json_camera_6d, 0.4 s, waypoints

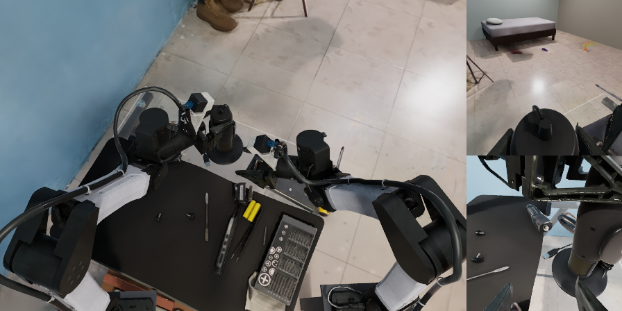R 26 15 825, -91 -12 40, 29 -87 40, 59. L -29 -93 797, 79 -46 41, 60 72 -36, 55. Camera 862, -1 -41 -91
{"right": {"position": [0.026, 0.015, 0.825], "rotation": [-0.301, -0.481, -0.823, 0.293, -0.868, 0.400], "gripper": 0.059}, "left": {"position": [-0.029, -0.093, 0.797], "rotation": [0.130, -0.526, -0.840, 0.599, 0.717, -0.357], "gripper": 0.055}}

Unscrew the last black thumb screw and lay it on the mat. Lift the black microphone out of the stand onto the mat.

{"right": {"position": [0.058, -0.050, 0.836], "rotation": [-0.139, -0.442, -0.886, 0.146, -0.894, 0.423], "gripper": 0.060}, "left": {"position": [-0.031, -0.094, 0.797], "rotation": [0.131, -0.529, -0.838, 0.596, 0.718, -0.360], "gripper": 0.014}}
